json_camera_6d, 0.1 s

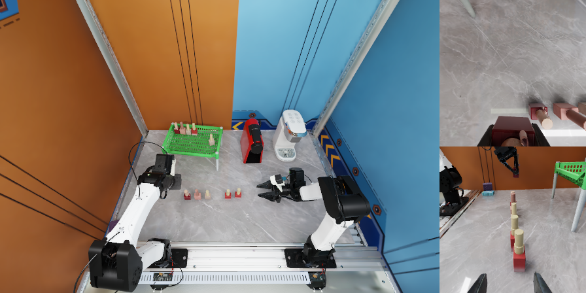R 191 210 859, -100 5 7, 1 -75 66, 42. L -214 165 837, 1 20 98, 100 1 -2, 32. Camera 892, -1 -64 -77
{"right": {"position": [0.191, 0.210, 0.859], "rotation": [-0.088, -0.659, -0.747, 0.010, -0.750, 0.661], "gripper": 0.042}, "left": {"position": [-0.214, 0.165, 0.837], "rotation": [0.012, -0.979, 0.202, 1.000, 0.009, -0.015], "gripper": 0.032}}

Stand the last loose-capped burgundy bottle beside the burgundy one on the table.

{"right": {"position": [0.191, 0.210, 0.859], "rotation": [-0.089, -0.658, -0.748, 0.010, -0.752, 0.660], "gripper": 0.042}, "left": {"position": [-0.215, 0.195, 0.849], "rotation": [-0.017, -0.989, 0.147, 1.000, -0.015, 0.015], "gripper": 0.000}}
